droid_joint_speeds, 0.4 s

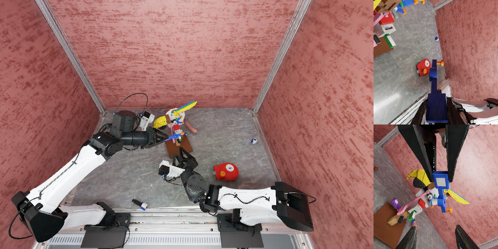R joints 75 68 30 41 53 -59, 216 -25 283, 93 37 4, 17 -51 85, 43. L joints -31 73 73 -34 32 -49, 265 36 323, 32 -82 -48, -18 -55 82, 23. Camera -124 -60 889, 64 0 -77, 0 -100 0

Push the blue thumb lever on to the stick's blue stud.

[-0.03, -0.12, 0.09, -0.35, -0.13, 0.47, 0.52, -0.25, -0.21, -0.27, 0.34, -0.59, 0.24, 1.00]
